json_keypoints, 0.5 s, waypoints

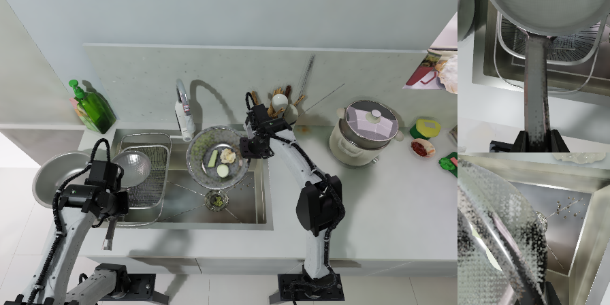R 424 -99 368, 20 31 -93, 17 -95 -28, 13. L 208 311 397, 26 9 -96, 15 -99 -5, 22. Camera -91 -20 1217, 52 -2 -85, 0 -100 2
{"right": {"points": [399.8, -136.3, 479.8, 421.2, -83.8, 372.8, 426.8, -114.8, 363.7]}, "left": {"points": [177.4, 300.4, 512.3, 211.6, 290.7, 395.8, 205.4, 331.9, 398.1]}}

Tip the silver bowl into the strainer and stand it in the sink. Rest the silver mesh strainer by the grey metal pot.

{"right": {"points": [394.4, -149.0, 522.2, 431.0, -123.1, 410.5, 438.8, -141.5, 410.5]}, "left": {"points": [191.9, 268.6, 455.4, 215.9, 242.3, 340.4, 225.9, 259.6, 340.2]}}
